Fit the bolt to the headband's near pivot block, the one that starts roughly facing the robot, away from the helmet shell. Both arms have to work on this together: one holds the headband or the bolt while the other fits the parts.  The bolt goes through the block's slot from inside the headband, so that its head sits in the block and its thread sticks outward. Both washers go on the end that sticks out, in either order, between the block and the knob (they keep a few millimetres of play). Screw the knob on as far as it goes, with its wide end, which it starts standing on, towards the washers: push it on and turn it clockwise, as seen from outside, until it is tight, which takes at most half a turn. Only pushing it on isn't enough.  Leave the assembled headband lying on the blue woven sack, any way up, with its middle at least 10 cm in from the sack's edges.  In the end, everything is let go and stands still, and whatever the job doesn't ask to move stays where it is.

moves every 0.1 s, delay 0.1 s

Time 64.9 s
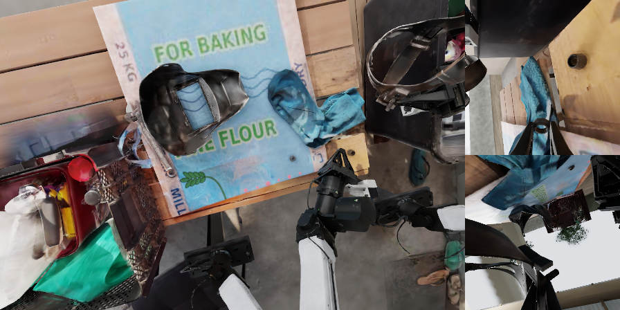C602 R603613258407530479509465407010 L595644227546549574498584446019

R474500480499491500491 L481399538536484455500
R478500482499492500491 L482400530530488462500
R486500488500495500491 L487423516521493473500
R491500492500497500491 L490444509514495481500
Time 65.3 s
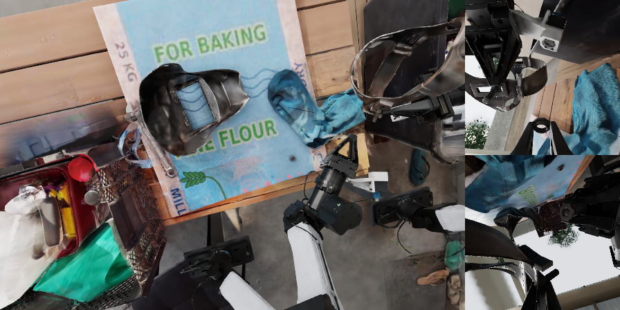C602 R596613252409530471518464408010 L592627238545510589532591473019

R495500495 L493457505510496486500
R497500496 L494464504508497488500
R498500497 L494468503507497489500
R498500497 L494470503506498490500
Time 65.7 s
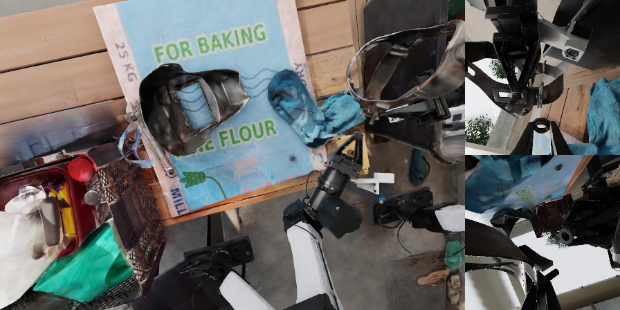C602 R595613251410530470519465408010 L591622239544503590537590479019

R497500497 L494471503506498490500
R498500497 L494472503506498491500
R498500497 L494472502506498491500
R498500497 L494473502506498491500
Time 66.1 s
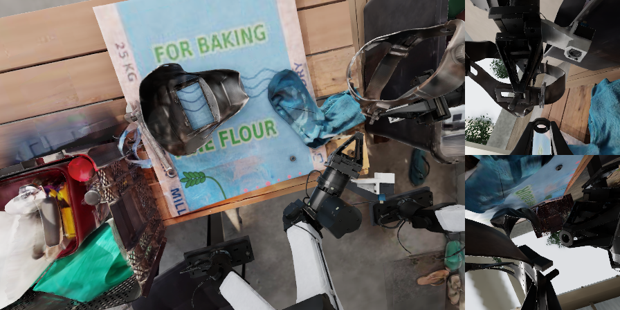C602 R595613251410530470519465408010 L591621239543502590538590479019

R498500497 L494473502506498491500
R498500497 L494473502506498491500
R498500497 L494474502505498491500
R498500497 L494474502505497492500
R499500498 L494475502505497492500
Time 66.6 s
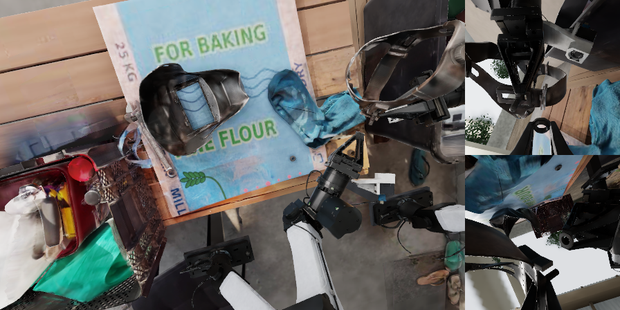C602 R594613251410530469519465408010 L591621239543501590539590480019

L494475502505498492500
L495475502505498492500
L495475502505498492500
L495474502505498492500
L495475502505498492500
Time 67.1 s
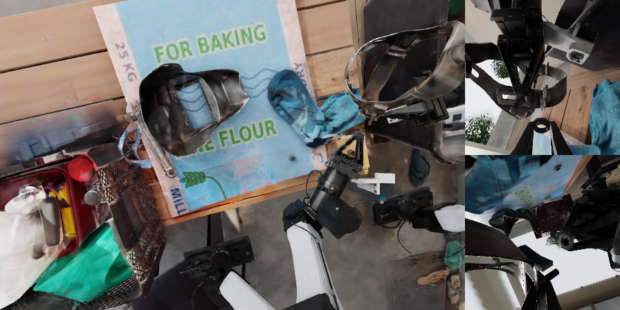C602 R594613251410530469519464409010 L591621239543501590539590480019

L495475502505498492500
L495475502505498492500
R500498500 L495475502505498492500
R500498500 L495475502505498492500
R500498500 L495475502505498492500
